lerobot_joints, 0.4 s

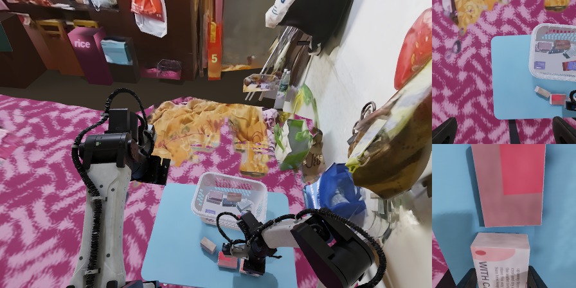R joints 38 106 39 -24 -7 -45, 176 -64 37, -9 9 -99, 99 -11 -10, 48. L joints 12 78 97 -84 6 12, 277 269 403, 44 -2 -90, -3 -100 1, 94. Camera -81 64 934, 68 4 -73, 10 -99 3
{"right_j1.pos": 38.2, "right_j2.pos": 105.6, "right_j3.pos": 39.1, "right_j4.pos": -24.3, "right_j5.pos": -7.4, "right_j6.pos": -45.2, "right_grip.pos": 51, "left_j1.pos": 12.1, "left_j2.pos": 77.9, "left_j3.pos": 97.1, "left_j4.pos": -83.7, "left_j5.pos": 6.4, "left_j6.pos": 11.9, "left_grip.pos": 100}

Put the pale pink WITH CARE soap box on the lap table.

{"right_j1.pos": 38.4, "right_j2.pos": 104.0, "right_j3.pos": 39.4, "right_j4.pos": -24.4, "right_j5.pos": -7.1, "right_j6.pos": -45.1, "right_grip.pos": 46, "left_j1.pos": 12.1, "left_j2.pos": 77.9, "left_j3.pos": 97.1, "left_j4.pos": -83.7, "left_j5.pos": 6.4, "left_j6.pos": 11.9, "left_grip.pos": 100}
